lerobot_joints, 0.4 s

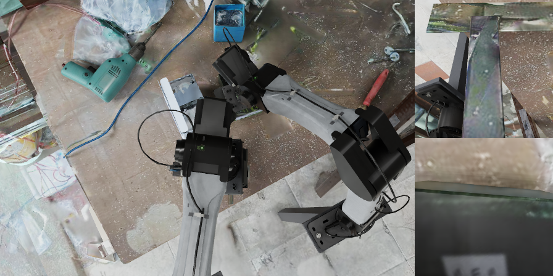R joints 15 111 74 -40 7 22, 391 -139 29, 24 -6 -97, -14 -99 2, 91. L joints -36 99 93 -83 24 -97, 214 -21 183, -23 -33 -92, 87 -50 -3, 27. Camera 179 76 986, 16 -9 -98, -48 -88 0
{"right_j1.pos": 14.6, "right_j2.pos": 111.1, "right_j3.pos": 73.9, "right_j4.pos": -40.3, "right_j5.pos": 6.6, "right_j6.pos": 21.9, "right_grip.pos": 99, "left_j1.pos": -36.2, "left_j2.pos": 99.3, "left_j3.pos": 92.6, "left_j4.pos": -82.6, "left_j5.pos": 23.7, "left_j6.pos": -97.0, "left_grip.pos": 30}

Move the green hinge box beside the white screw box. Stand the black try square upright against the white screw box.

{"right_j1.pos": 15.2, "right_j2.pos": 111.0, "right_j3.pos": 74.1, "right_j4.pos": -40.2, "right_j5.pos": 5.3, "right_j6.pos": 21.9, "right_grip.pos": 100, "left_j1.pos": -35.6, "left_j2.pos": 99.2, "left_j3.pos": 93.8, "left_j4.pos": -82.5, "left_j5.pos": 24.9, "left_j6.pos": -97.1, "left_grip.pos": 0}
